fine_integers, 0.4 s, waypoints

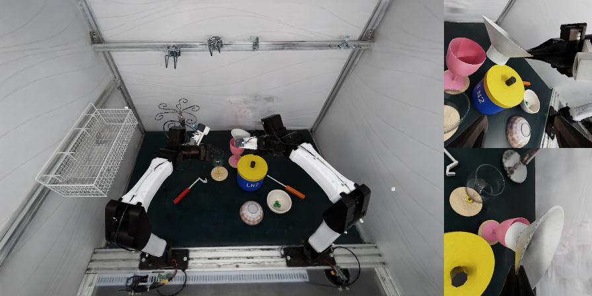R 403 -61 275, 56 48 -68, 77 1 64, 3. L 354 80 282, 25 -91 -32, -64 -41 65, 72. Camera -131 64 888, 64 -1 -77, -2 -100 0
40342,-6087,27502,17565,21310,11967,310,35373,8027,28174,18962,-5232,7244,7152

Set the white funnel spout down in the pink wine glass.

45563,-5413,23776,13486,20853,9617,0,35372,8028,28167,18963,-5231,7242,7246
